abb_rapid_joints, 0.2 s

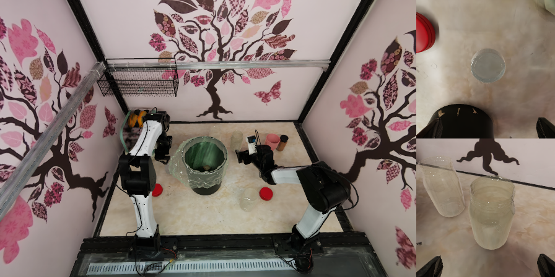R joints 20 101 42 38 0 0, 444 -136 107, 87 34 -36, 36 -93 -1, 90. L joints -4 118 111 -84 1 -94, 390 277 141, -1 0 -100, 100 0 -1, 90. Camera -131 73 881, 65 -1 -76, -2 -100 0
T_ROB_R: MoveAbsJ [20.5,101.4,42.0,38.0,-0.5,0.2], vmax, fine, tool0;
T_ROB_R: g_MoveTo 90.4;
T_ROB_L: MoveAbsJ [-4.3,118.1,111.3,-83.9,0.8,-93.7], vmax, fine, tool0;
T_ROB_L: g_MoveTo 90.4;

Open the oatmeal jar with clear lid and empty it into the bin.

Stop;
